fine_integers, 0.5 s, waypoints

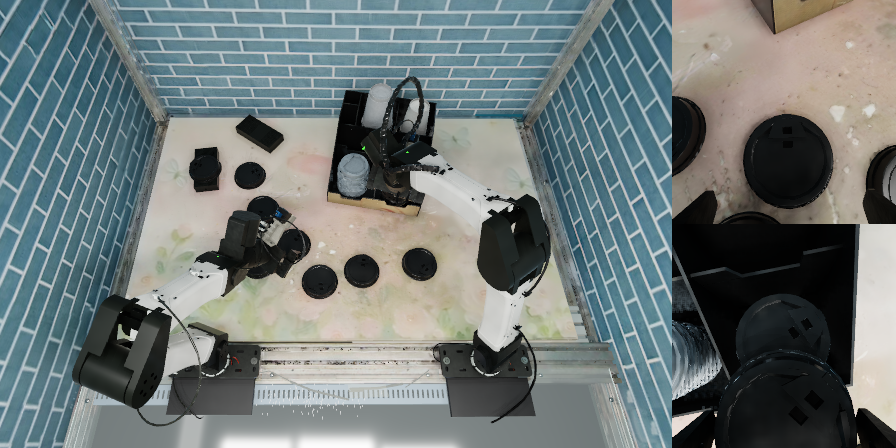R 403 -123 126, 45 -19 -87, -35 -94 2, 91. L 269 165 61, 54 -44 -72, -63 -78 0, 94. Camera -139 46 936, 47 -1 -88, 0 -100 1
40282,-12303,12578,28951,-5224,7502,9052,26878,16520,6131,25413,-9028,10324,9382

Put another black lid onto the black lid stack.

45625,-13625,11314,29024,-5074,7453,8818,30066,13973,3557,25339,-8926,10727,9420
